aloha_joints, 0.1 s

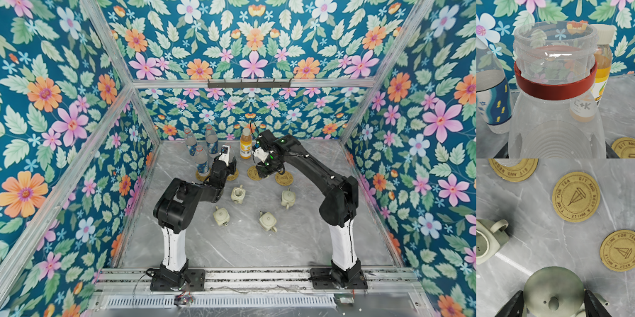R joints 33 122 119 -72 0 1, 393 -48 164, 21 14 -97, 55 -84 0, 52. L joints -23 114 54 49 -12 -3, 506 121 145, 96 -20 -19, -20 -98 0, 59. Camera -107 71 888, 63 0 -78, -1 -100 -1
[-0.406, 1.983, 0.947, 0.860, -0.209, -0.050, 0.63, 0.574, 2.127, 2.084, -1.258, 0.005, 0.009, 0.56]

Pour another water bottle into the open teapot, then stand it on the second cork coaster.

[-0.407, 1.997, 0.948, 0.853, -0.211, -0.045, 0.50, 0.574, 2.127, 2.084, -1.258, 0.005, 0.009, 0.45]
